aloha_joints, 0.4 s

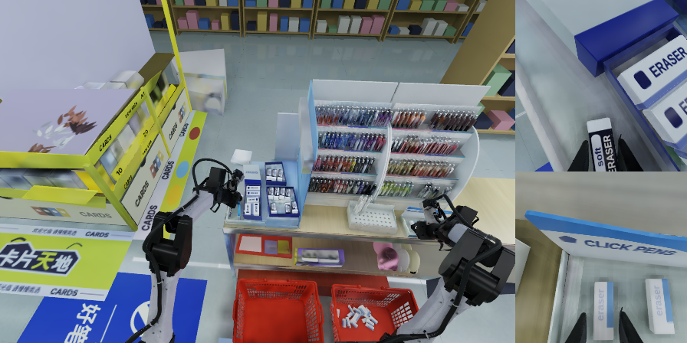R joints -42 125 84 -18 -25 -36, 427 -598 22, 62 1 -78, 1 -100 0, 24. L joints -13 136 105 -23 20 15, 564 122 45, 48 -45 -75, -59 -80 10, 22. Camera -62 42 892, 68 -1 -74, -1 -100 0
[-0.229, 2.369, 1.838, -0.397, 0.342, 0.254, 0.24, -0.732, 2.185, 1.460, -0.322, -0.428, -0.621, 0.27]

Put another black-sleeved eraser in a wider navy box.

[-0.229, 2.288, 1.841, -0.421, 0.341, 0.256, 0.13, -0.729, 2.050, 1.460, -0.346, -0.421, -0.622, 0.27]
